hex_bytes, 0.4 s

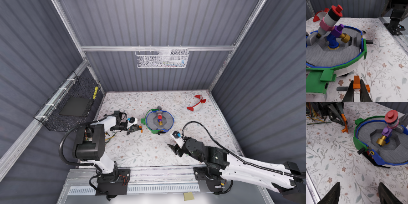R 112 643 217, -64 54 55, 66 0 75, 59. L -98 685 325, 95 32 2, 3 -3 -100, 7. Camera 792, -1 77 64, 100 1 0

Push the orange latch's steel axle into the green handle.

80080080080080080055780D79280179E86B819FFF
